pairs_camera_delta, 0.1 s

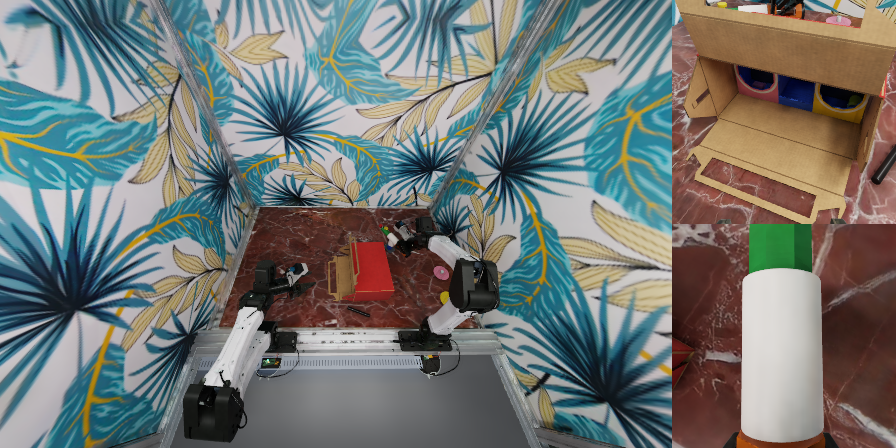R 318 107 940, -27 21 94, 86 -38 33, 33. L -100 215 743, 85 -7 52, 40 72 -57, 44. Camera 890, 2 -63 -78

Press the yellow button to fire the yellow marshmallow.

R: position x=-1 y=-1 z=+0 rotation rx=-0.1 ry=-0.1 rz=-0.3 grip=+19 | L: position x=+0 y=+0 z=+0 rotation rx=+0.0 ry=-0.1 rz=+0.1 grip=-1
